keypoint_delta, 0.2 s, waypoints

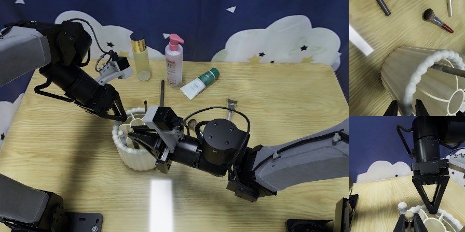R -84 446 240, -93 4 35, 35 -2 94, 12. L -138 499 317, 53 84 -10, 69 -50 -52, 24. Camera 616, -1 85 53, 100 1 0

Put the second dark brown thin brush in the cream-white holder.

R503516497502498504499498495 L500502500495502502501498497
